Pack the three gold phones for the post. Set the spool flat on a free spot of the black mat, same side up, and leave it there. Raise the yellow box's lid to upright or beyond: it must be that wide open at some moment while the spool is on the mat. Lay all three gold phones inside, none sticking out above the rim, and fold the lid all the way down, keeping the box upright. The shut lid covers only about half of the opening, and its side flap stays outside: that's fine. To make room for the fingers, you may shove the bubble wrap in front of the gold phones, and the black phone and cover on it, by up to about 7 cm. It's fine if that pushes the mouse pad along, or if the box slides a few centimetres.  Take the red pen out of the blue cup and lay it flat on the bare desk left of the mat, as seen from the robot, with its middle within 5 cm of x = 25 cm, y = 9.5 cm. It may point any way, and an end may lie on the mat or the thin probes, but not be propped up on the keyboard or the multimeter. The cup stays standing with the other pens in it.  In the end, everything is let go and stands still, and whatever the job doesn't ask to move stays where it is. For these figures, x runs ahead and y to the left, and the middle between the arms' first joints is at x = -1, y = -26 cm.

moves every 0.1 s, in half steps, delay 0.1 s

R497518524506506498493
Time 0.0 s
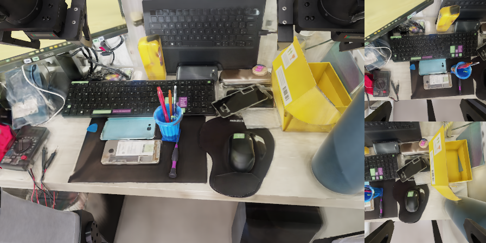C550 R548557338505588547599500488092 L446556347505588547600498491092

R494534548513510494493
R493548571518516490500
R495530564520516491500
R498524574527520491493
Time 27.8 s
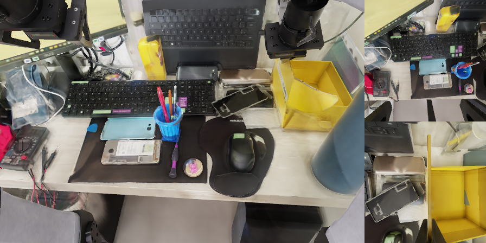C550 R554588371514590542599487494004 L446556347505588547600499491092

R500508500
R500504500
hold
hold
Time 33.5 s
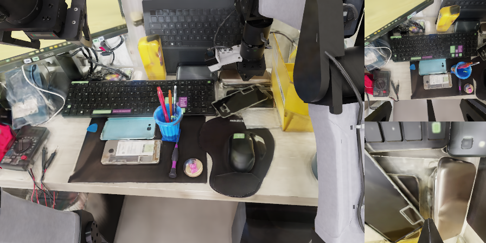C550 R538616388500598518505482598000 L446556347505588547600499491092

R497502497
hold
hold
hold
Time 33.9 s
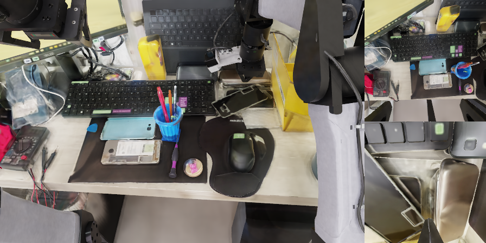C550 R538617387500599517505483598000 L446556347505588547600499491092

hold
R496516501497500499500
R494530502495500497500
R495534504
R496530506
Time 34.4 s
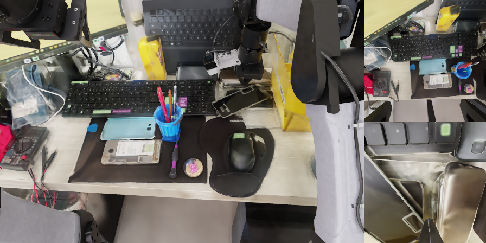C550 R537620387500599514505486599000 L446556347505588547600499491092

R497518511502502499500
R499514511
R499518509499502498500
R500520506
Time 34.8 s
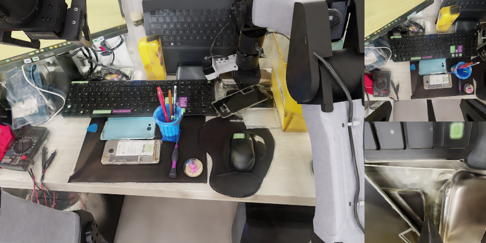C550 R536624387500599513504487599000 L446556347505588547600499491092

R500518506
R501512508
R502516506499504498500
R502516506
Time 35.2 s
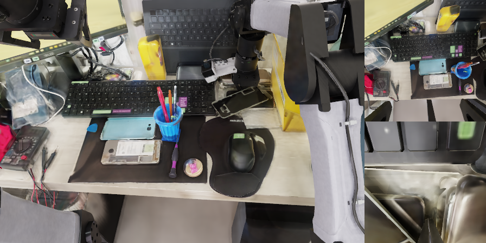C550 R536626387500599512504488599000 L446556347505588547600499491092

R502514506
R502514506
R502514506
R502514506
R502514506
R502512506
R502512506
R501510504
R501508504
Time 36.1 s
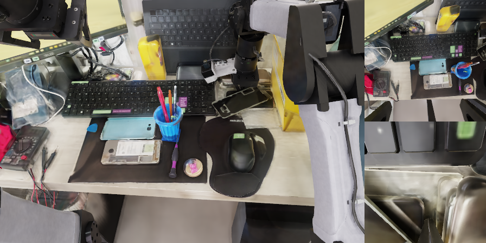C550 R536627388500599512505488599000 L446556347505588547600499491092

R501508504
R501508504
R503508503
R503508503
R501508504
R501506504
R503506503
R503506503
R503506503
R501504497497500499500
R501504491
R500502487494500500500
R500502481492500501500
R500500475489500499500
R500498473489500499500
R500498473489500499500
R500498473489500499500
R498498473489500499500
R500498473489500499500
R500498473489498499500
R500498475489498499500
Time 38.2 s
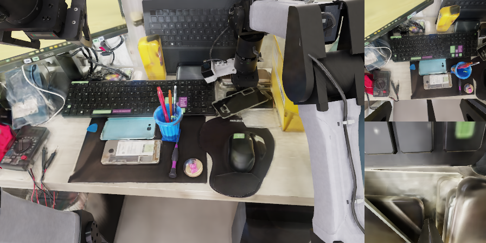C550 R536627388500599511506489599000 L446556347505588547600499491092

R500498475489498499500
R500498475490498501500
R502500479492500501500
R501500483494500500500
R501500485
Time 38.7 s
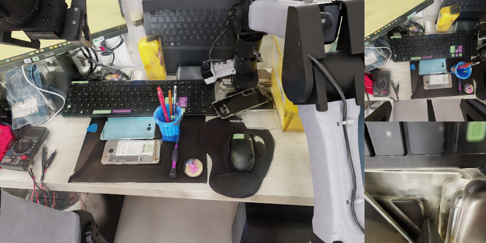C550 R536627386500600509505491599000 L446556347505588547600499491092

R502498487
R501498489
R501498491
R501498491
R501498491
R501498491
R502498493
R502498493
R502498493
R502498493
R502498493
R502498493
R501498483492500502500
R500498473488500502500
R499498465484500503500
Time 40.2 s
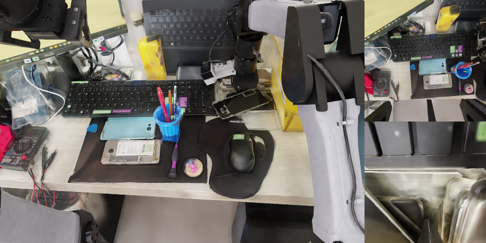C550 R536627385501600507505493600000 L446556347505588547600499491092

R497500459482500504500
R498500454480500502500
R497500453480500502500
R498498454480500502500
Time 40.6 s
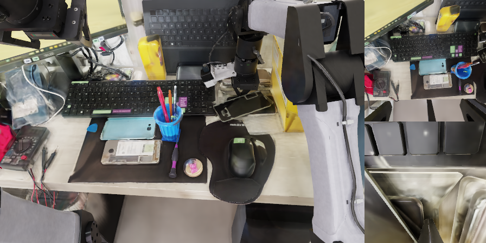C550 R535627381500600501505499600000 L446556347505588547600499491092

R497500459482502504500
R498500461484502503500
R497500465484502503500
R498500467486502502500
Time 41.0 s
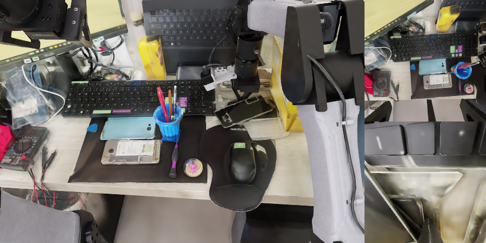C550 R535627377500600494505506600000 L446556347505588547600499491092

R497500470486502502500
R498502480490502503500
R499502490
hold
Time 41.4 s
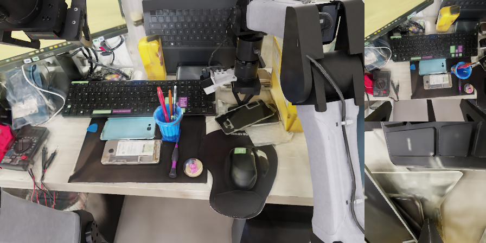C550 R535626372499599487505513599000 L446556347505588547600499491092

R502504506
R500504515507502502500
R500504519509502501500
R500502519509502501500
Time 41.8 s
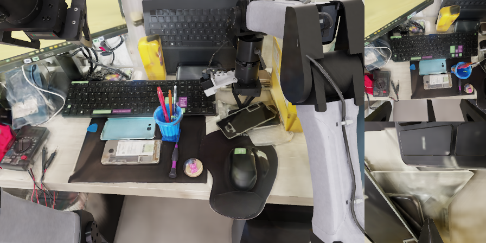C550 R535627370499599483505517598000 L446556347505588547600499491092

R500502519509502501500
R500502519509500501500
R500502519509500501500
R499500517509500501500
R497500518509500501500
R497500518509500501500
R499498515507500502500
R496478528518500503500
R493458542527500506500
R491440557536500507500
R490422566542500507500
R490380554546500506500
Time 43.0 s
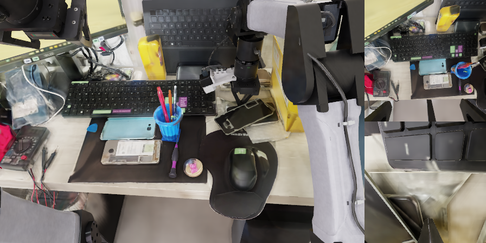C550 R534626374497600492505508600000 L446556347505588547600499491092

R494338533546498506500
R499352517537500505500
R503366503530500503500
R504390494523500501500
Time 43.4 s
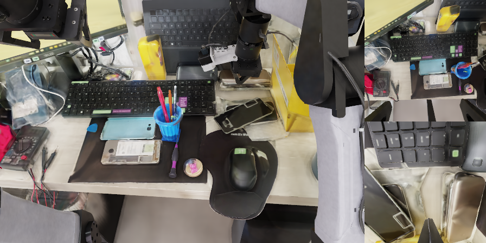C550 R533611381494599513505487599000 L446556347505588547600499491092

R524440503522500495537
R543472516526500490537
R550474539539500483540
R553458561548500480538
